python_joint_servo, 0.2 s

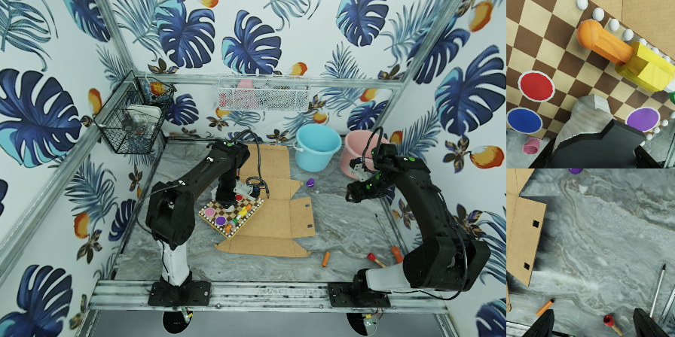R joints -5 82 79 -73 -4 -19, 288 -318 206, 23 7 -97, 25 -97 -1, 71. L joints -21 106 96 -84 -1 71, 292 160 161, -7 7 -100, -99 13 8, 57. Camera -135 84 854, 64 -2 -76, 0 -100 3
right.servo_j([-0.087, 1.427, 1.375, -1.277, -0.073, -0.340])
right.gripper.move(0.071)
left.servo_j([-0.366, 1.854, 1.671, -1.467, -0.020, 1.246])
left.gripper.move(0.057)

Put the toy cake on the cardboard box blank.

right.gripper.move(0.070)
left.servo_j([-0.435, 1.921, 1.769, -1.425, -0.004, 1.433])
left.gripper.move(0.016)
